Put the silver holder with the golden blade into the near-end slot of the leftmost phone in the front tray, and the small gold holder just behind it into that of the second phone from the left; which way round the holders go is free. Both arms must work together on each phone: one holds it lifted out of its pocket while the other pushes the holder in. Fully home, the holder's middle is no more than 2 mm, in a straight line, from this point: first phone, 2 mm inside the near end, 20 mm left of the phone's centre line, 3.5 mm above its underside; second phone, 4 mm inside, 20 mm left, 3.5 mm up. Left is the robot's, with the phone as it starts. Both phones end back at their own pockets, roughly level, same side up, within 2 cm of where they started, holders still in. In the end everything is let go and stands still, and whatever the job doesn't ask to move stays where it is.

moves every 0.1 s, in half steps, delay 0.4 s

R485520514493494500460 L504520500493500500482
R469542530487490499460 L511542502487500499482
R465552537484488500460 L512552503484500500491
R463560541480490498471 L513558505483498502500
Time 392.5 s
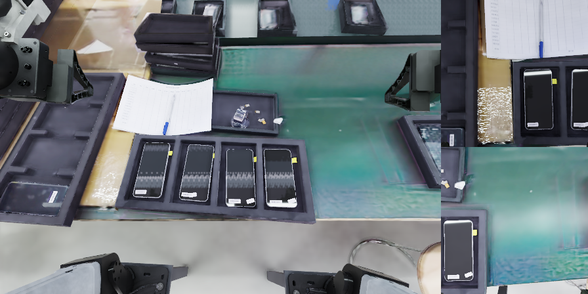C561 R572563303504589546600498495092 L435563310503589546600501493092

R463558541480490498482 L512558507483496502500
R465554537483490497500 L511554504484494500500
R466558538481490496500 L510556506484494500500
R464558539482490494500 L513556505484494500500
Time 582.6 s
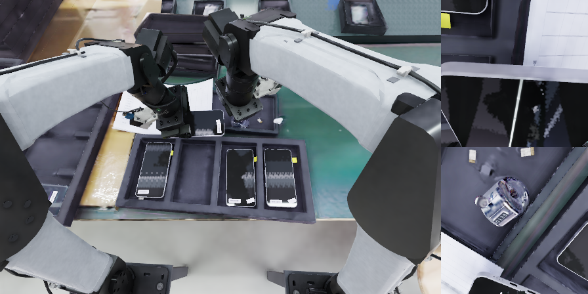C561 R506608333496596526546525415007 L475617332530593519490484598077

R486478480500496507494
R486478480500496507494
R488482481499498506494
R495492485
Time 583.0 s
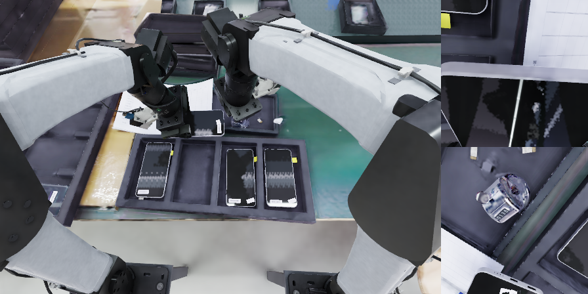C561 R505608333496596526546525415007 L475617332530593519490484598077

R499504490
R500506496
R502506497
R502506497
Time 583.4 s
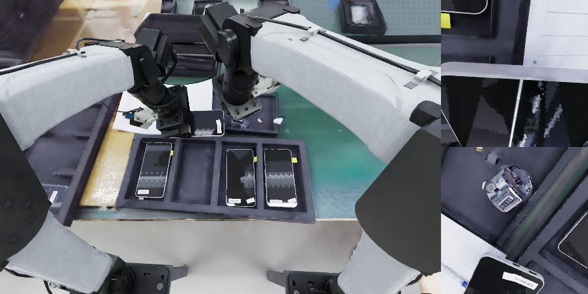C561 R503604331493596527547527416007 L475617332530593519490484598077

R501504498
R501504498
hold
hold
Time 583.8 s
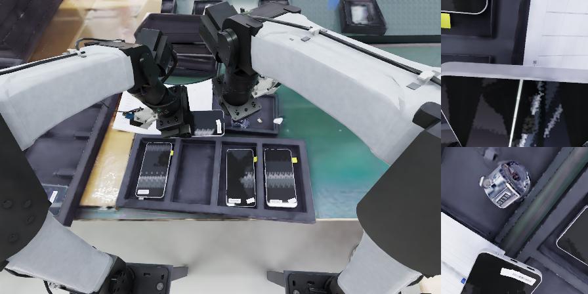C561 R503605331492596526546527416007 L475617332530593519490484598077

R504524500495500497494
R508542502490502494494
R507548504488502493494
R507556504486502492494
R506560506486502492494
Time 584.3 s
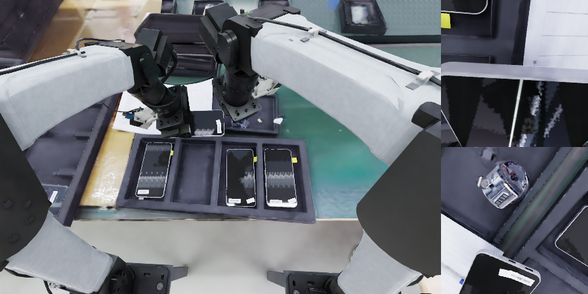C561 R504605330493596526546526415007 L475617332530593519490484598077

R506554506488502493494
R508548507490502494494
R506544506491502495494
R506536506493502496494
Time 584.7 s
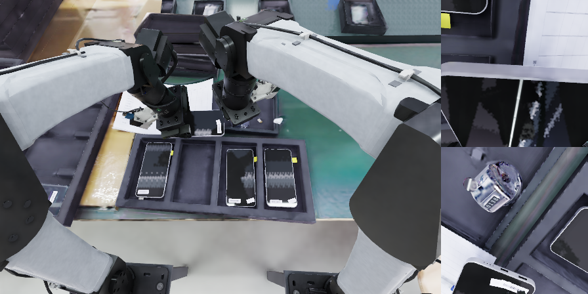C561 R504610330495597522547522414007 L475617332530593519490484598077

R504538505493500496494
R501542505491502495494
R502546504491502495494
R501540505493502496494
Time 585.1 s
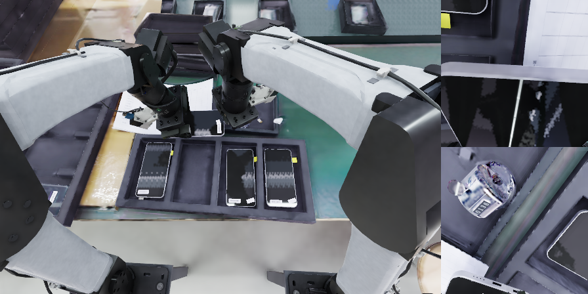C561 R504613330497598519547519414007 L475617332530593519490484598077

R500530504495500497494
R500526504
R500526504
R500526504
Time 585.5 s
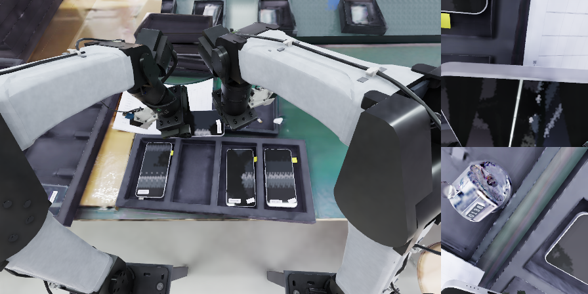C561 R504615330498598517547516413007 L475617332530593519490484598077

R500526504
R500522504
R500512504
R500504504
hold
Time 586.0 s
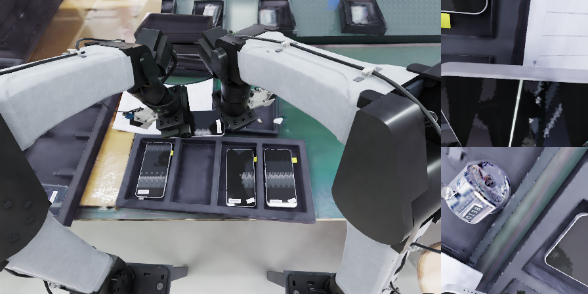C561 R504617330498599516547515413007 L475617332530593519490484598077

hold
hold
hold
R497498501
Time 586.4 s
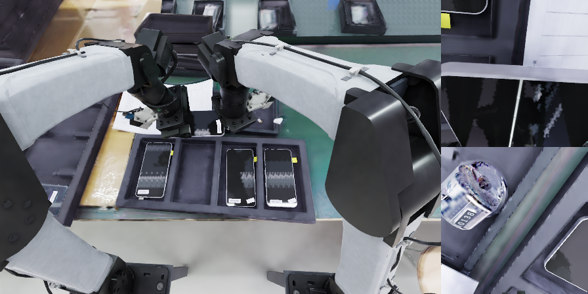C561 R504619330499599515548514413007 L475617332530593519490484598077

R492496498
R492494498502498501494
R490492497
R489492496
R487492495502496501494
R485492494
R485492494
R485492494502496501494
R487492495
R487492495
R485492494502496501494
R483492493
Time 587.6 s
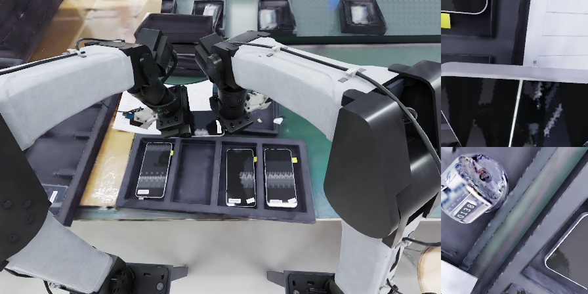C561 R502619329499599515549514414007 L475617332530593519490484598077

R500500500500500500494
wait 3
R505500503501502498494
R512500507
R516500509502504497494
R512494507
R512488507504504498494
R509492505503502499494
R505494503
R505494503
R505494503
R505494503
R505494503
R507494504
R505494503
R505494503
R505494503
R505494503
R505494503
R505494503
R503496502
R502496501
R500496500
R500496500
R500496500
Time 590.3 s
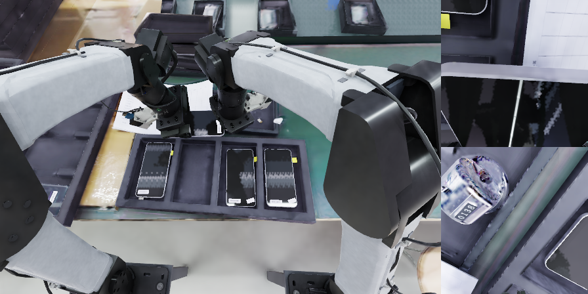C561 R503619329500599516548514414007 L475617332530593519490483598077

R500496500
R500496500
R500496500
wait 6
R498500496
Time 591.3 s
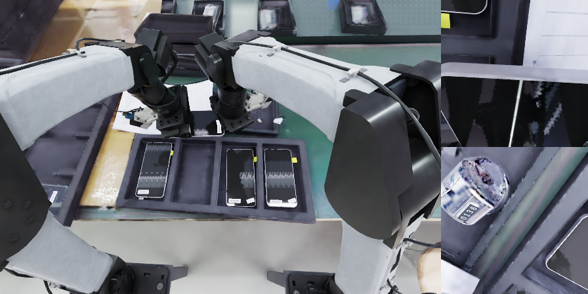C561 R503619330499599516548515414007 L475617332530593519490483598077

R496500495499498502494
R493500496
R492502493
R491502492497496501494
R489502491
R487502490
R487502490497494501494
R487502490
R485502489
R484502488
R482502487497494501494
R480502486497494501494
R479502485497492501494
R480502486497492501494
R479502485497492501494
R477502484497492501494
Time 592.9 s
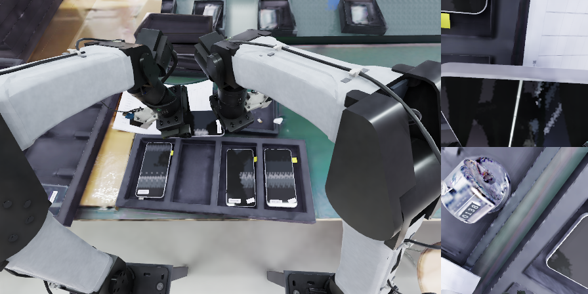C561 R503618329499599517548515414007 L475617332530593519490483598077

R475502483497492501494
R500500500500500500494
hold
hold
R495500497
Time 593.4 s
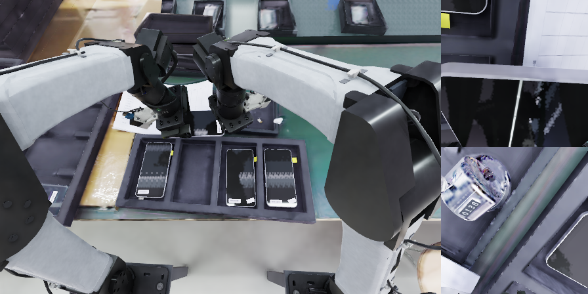C561 R502618329500599517549515414007 L475617332530593519490483598077

R495500493
R495502488496498500494
R495506488495498501494
R495510488493498500494
R494510490495498501494
R493510492
R493508492
R493506492
R493506492
R492506493
R491506495
R492506493
R491504495
R493504496
R494504499
R495504501
R495504501
R496504502
